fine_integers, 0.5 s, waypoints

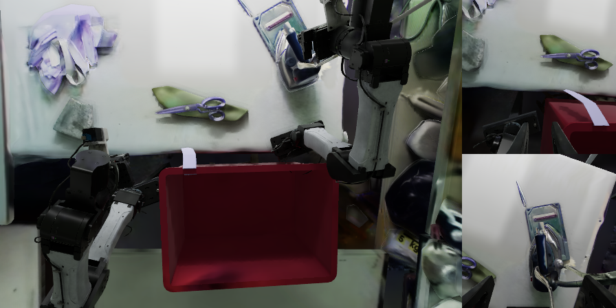R 276 -353 321, 48 1 -88, 1 -100 0, 95. L 148 211 302, 33 -20 -92, -22 -97 14, 26. Camera 149 -20 1017, -12 -4 -99, -34 -94 8
27606,-35263,32057,-30365,-177,-7818,9460,14772,21097,30214,29062,-2834,5252,2612

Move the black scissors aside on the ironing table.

27609,-35257,32065,-30362,-181,-7823,9460,15787,21002,31085,28739,-3073,5643,2632
